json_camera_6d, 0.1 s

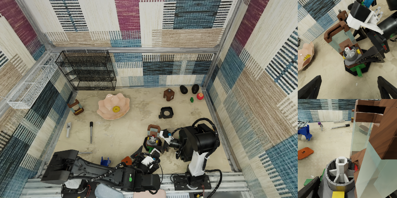R 45 255 871, -94 -10 33, 29 -74 60, 92. L -5 290 740, 27 -42 87, 77 63 6, 90. Camera 893, -1 -64 -77
{"right": {"position": [0.045, 0.255, 0.871], "rotation": [-0.187, -0.664, -0.724, 0.293, -0.741, 0.604], "gripper": 0.092}, "left": {"position": [-0.005, 0.290, 0.740], "rotation": [0.576, -0.651, -0.494, 0.771, 0.633, 0.064], "gripper": 0.090}}

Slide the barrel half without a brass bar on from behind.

{"right": {"position": [0.045, 0.255, 0.871], "rotation": [-0.180, -0.663, -0.727, 0.295, -0.741, 0.603], "gripper": 0.065}, "left": {"position": [-0.005, 0.290, 0.741], "rotation": [0.577, -0.652, -0.492, 0.771, 0.633, 0.065], "gripper": 0.090}}
